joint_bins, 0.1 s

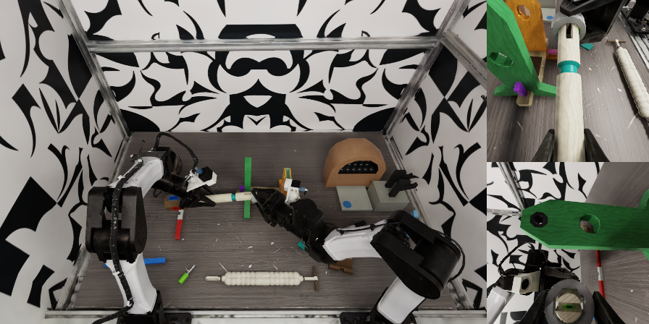R joints 44 98 34 56 -2 84, 323 22 167, 68 72 -13, -1 -16 -99, 43. L joints 0 108 78 -63 56 92, 328 159 140, -6 -83 -56, -100 3 5, 26. Camera -126 59 882, 63 0 -78, 0 -100 0

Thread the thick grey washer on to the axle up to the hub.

128 128 128 128 129 128 86 128 128 128 128 128 128 35
